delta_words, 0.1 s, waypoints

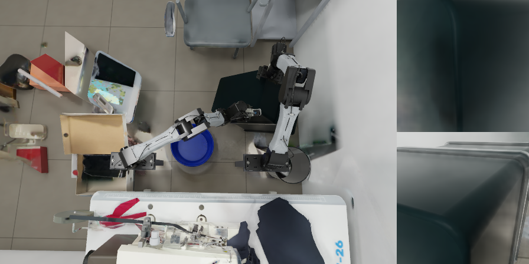R 300 1156 310, 79 56 27, 10 32 -94, 41. L 382 1092 471, 7 100 3, 95 -6 -29, 88. Camera 1705, 0 99 16, 100 0 0

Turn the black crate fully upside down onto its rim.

R right 0 tipaway 0 close 1 L left 3 down 44 near 23 tipnear 4 tipleft 1 open 2
